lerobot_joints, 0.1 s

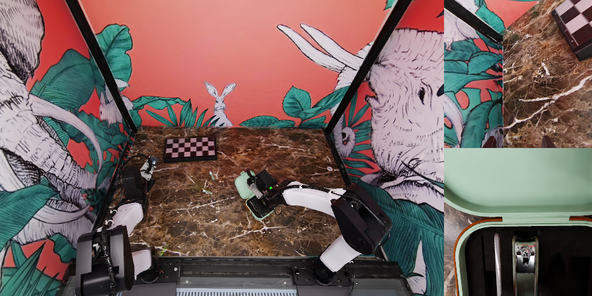R joints 39 94 49 -29 2 3, 253 -111 27, 22 13 -97, 56 -83 1, 17. L joints 9 70 24 21 -5 43, 352 397 139, 85 28 -44, -7 -77 -64, 34. Camera -121 55 880, 63 0 -78, 1 -100 1
{"right_j1.pos": 39.0, "right_j2.pos": 94.1, "right_j3.pos": 48.6, "right_j4.pos": -29.2, "right_j5.pos": 2.1, "right_j6.pos": 2.8, "right_grip.pos": 19, "left_j1.pos": 9.3, "left_j2.pos": 69.9, "left_j3.pos": 24.3, "left_j4.pos": 20.8, "left_j5.pos": -5.3, "left_j6.pos": 43.0, "left_grip.pos": 37}

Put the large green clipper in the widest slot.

{"right_j1.pos": 38.4, "right_j2.pos": 92.8, "right_j3.pos": 46.8, "right_j4.pos": -26.6, "right_j5.pos": 1.5, "right_j6.pos": 2.2, "right_grip.pos": 0, "left_j1.pos": 9.3, "left_j2.pos": 69.9, "left_j3.pos": 24.3, "left_j4.pos": 20.8, "left_j5.pos": -5.3, "left_j6.pos": 43.0, "left_grip.pos": 37}
